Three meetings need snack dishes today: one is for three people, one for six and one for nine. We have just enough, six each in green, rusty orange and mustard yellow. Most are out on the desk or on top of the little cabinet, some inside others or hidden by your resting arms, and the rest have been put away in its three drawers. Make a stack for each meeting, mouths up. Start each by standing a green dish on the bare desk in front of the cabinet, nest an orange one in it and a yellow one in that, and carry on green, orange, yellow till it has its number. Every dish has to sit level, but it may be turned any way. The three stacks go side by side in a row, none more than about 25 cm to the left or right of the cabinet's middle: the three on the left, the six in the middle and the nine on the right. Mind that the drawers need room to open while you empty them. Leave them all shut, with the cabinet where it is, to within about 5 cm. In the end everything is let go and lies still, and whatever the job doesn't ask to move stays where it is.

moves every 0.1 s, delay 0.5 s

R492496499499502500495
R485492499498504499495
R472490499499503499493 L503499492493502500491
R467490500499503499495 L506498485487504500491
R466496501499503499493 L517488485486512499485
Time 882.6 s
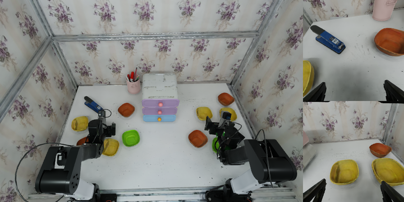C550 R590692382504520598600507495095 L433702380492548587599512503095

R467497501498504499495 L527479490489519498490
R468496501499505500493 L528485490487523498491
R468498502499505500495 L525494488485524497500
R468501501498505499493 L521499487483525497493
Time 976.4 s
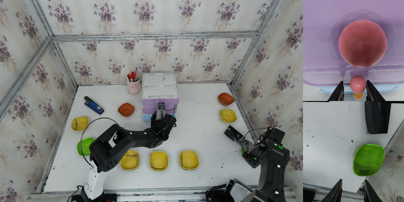C550 R619695329520594528579468552038 L511691391495531595600504504038

L496504477501496498490
L495506463501496498490
L493506453500496499490
L492507450499497499490
L492507450499497499490
L490507451499497500490
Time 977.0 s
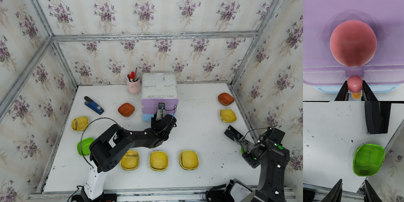C550 R619695329520594528579468552038 L511692390495530595600504504023

L489507451498497500490
L490506452498498500490
L491505457
L491504466498499500490
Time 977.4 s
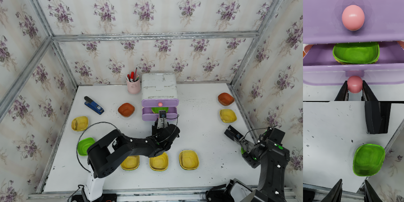C550 R619695329520594528579468552038 L512692376494529595600504506023

L494503472499501500490
L496501476
L498501478499502500490
L500499481499503499490
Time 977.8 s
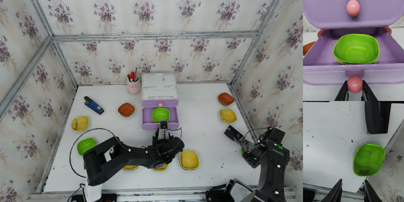C550 R619695329520594528579468552038 L512693362493529595600504506023

L500498483499503499490
L501498486499503499490
L501498488499503499525
L501498490499503500525
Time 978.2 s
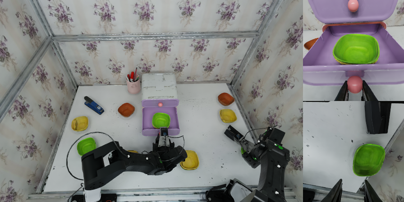C550 R619695329520594528579468552038 L513693355493529596600504506023

L500493494499503499522
L497488500
L495488501
L495490501
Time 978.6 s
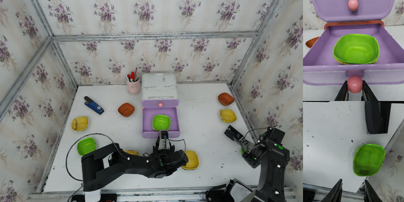C550 R619695329520594528579468552038 L513693353494529596600504505026

L495494501
L495496501
L495495501
L495496500
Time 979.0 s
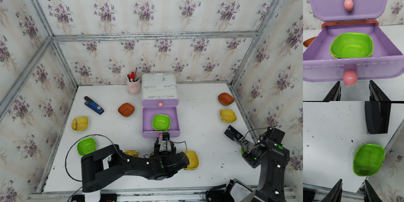C550 R619695329520594528579468552038 L515692351497529596600503502047

L496498499
L497501499
L497504499
L498504499
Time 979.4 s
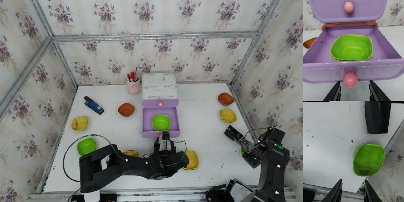C550 R619695329520594528579468552038 L514691352497529596600502502047

L499503500
hold
hold
hold
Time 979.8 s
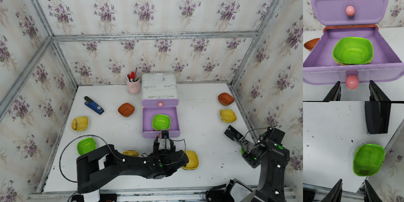C550 R619695329520594528579468552038 L514690351497529596600502502047

R509509508504499497500
R518517516507499494500
R518528514505499495500
R513533509503499498500
R506531503500499501500
R501528499499499502500
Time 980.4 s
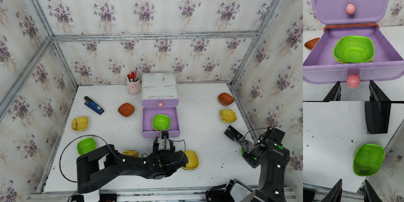C550 R619695329520594528579467552038 L513690351497530595600503502047

R498518501500498502487
R497511501501498502487
R497506502502499501493
R496505502
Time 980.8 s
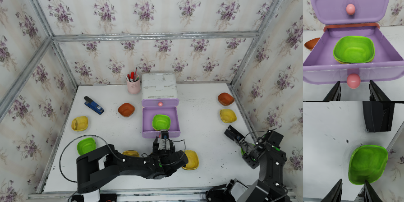C550 R624705330522593528579466551038 L513690351497530595600503502047

R495506501
R495506501
R495505501501499502474
R497502501501499501474
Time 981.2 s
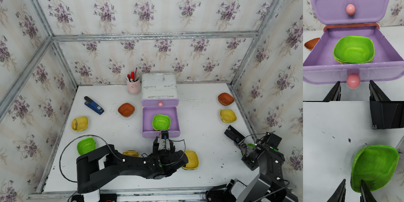C550 R624708330522594527579467551026 L513690351497529596600503502047

R498501501500499501491
R498501499
hold
hold
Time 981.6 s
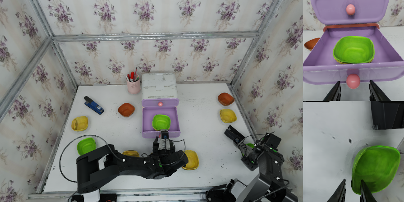C550 R624709330521594528579467551010 L513690351497529596600502502047

hold
hold
hold
hold
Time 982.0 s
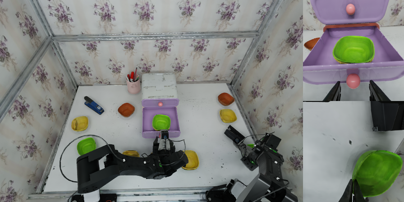C550 R624709330521594528579467551004 L513690351497530595600503502047

R490491493496494504497
R481482487493489507497
R483467489494486506497
R490457493497485503497
R493453495500486502497
R492454494500485501497
R487456493500485501497
R484456493500485500497
R479460493500486500497
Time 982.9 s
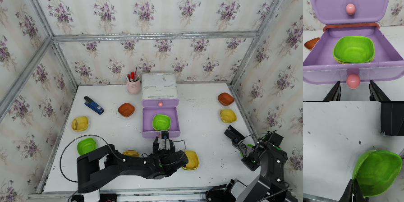C550 R620702329512596526574474562004 L513690351497530595600503502047

R475463493501486499497
R470470493501487499497
R468474493501489498497
R466480494501490498497 L491505490497499504500
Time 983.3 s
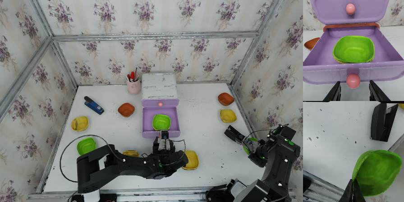C550 R618687329508595529565473571004 L513690351497530595600503502047

R466483494502492498497 L483511481494498507500
R465488494502490497497 L491498476494500504496
R464490495502488496497 L503480474495503498500
R463493495502489496497 L508459483492504491495
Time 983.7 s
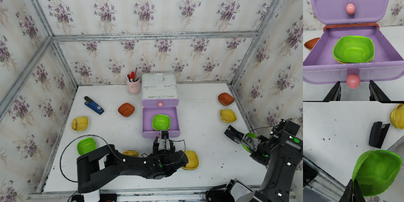C550 R610677328505595531554471579004 L513690351497530595600503502047

R465494494502491497497 L507447492488503486500
R467496494502495497497 L500448500482504486500
R468496495503497498497 L494457504478506489500
R468497496504497498497 L487468510475507491495
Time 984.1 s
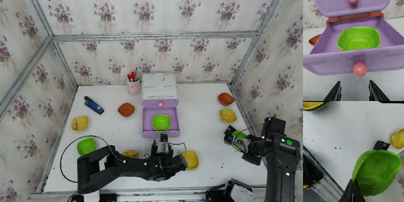C550 R595674327498594534537469588004 L511693346495535594599511501044

R468498499504498498497 L485473514475508491495
R468501500505498499497 L484480518476509491495
R466503503505497499497 L484486519477511491500
R466508506506495501497 L484492519478511491500
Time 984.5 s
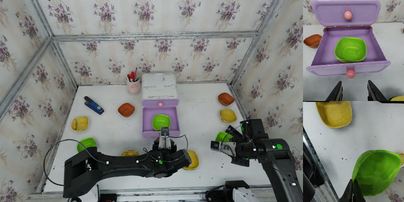C550 R580673324491594532516469594004 L514677347504546589600495498042

R465512508506493502497 L486494520480511491500
R476509510507497502497 L494493509487510492500
R478510511507496503497 L498496508488510492500
R481511511508495503497 L499500507488509492500
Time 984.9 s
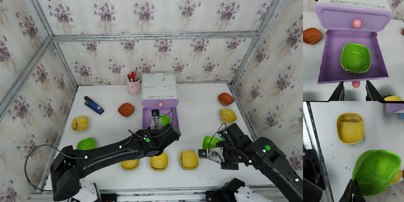C550 R567674320487595529501471596004 L506670356511564576599484499035

R482514510507494503497 L497499512489508492500
R484508510507495503497 L498498510492506493500
R488507510507496503497 L503501503493506494494
R492506510507496503497 L506501500494506495494
